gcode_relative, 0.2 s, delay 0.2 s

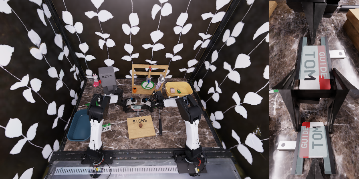R 378 -18 14, 6 82 -57, 100 -6 2, 0. L 379 65 15, -2 -80 -60, -100 4 -1, 69. Camera -131 74 873, 64 -2 -77, -1 -100 1

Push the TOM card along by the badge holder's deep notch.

T1 G91 G1 X0.0 Y-2.1 Z0.1
T2 G91 G1 X0.0 Y0.0 Z0.0 A0.0 B0.0 C0.0 S57.7
